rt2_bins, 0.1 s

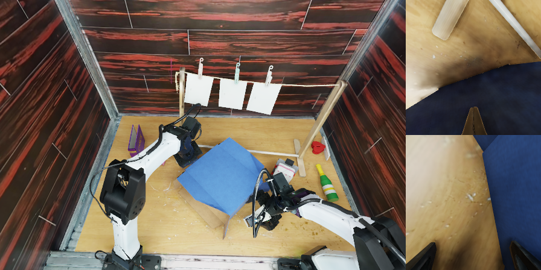R 193 -144 37, 9 46 -88, 82 48 33, 91. L 379 113 120, 22 -16 -96, 50 -83 25, 0. Camera -101 53 893, 63 2 -78, 3 -100 0

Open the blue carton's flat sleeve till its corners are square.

0 122 124 129 126 132 128 1 130 131 130 128 128 127 254
